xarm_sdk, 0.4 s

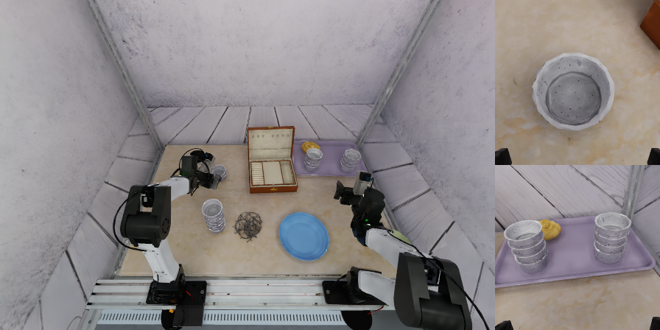R 354 -359 166, 95 -15 -28, -15 -99 0, 92. L 461 232 89, 65 -33 -68, -43 -90 2, 91. Camera -121 50 851, 65 1 -76, 0 -100 -1
right.set_servo_cartesian([353.6, -359.0, 165.8, -179.4, -73.8, -9.4])
right.set_gripper_position(847)
left.set_servo_cartesian([461.2, 231.5, 89.2, 178.0, -47.0, -23.9])
left.set_gripper_position(843)

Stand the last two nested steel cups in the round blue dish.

right.set_servo_cartesian([353.7, -359.0, 166.1, -179.5, -73.8, -9.3])
right.set_gripper_position(850)
left.set_servo_cartesian([462.1, 237.3, 82.0, 179.6, -47.4, -25.0])
left.set_gripper_position(849)
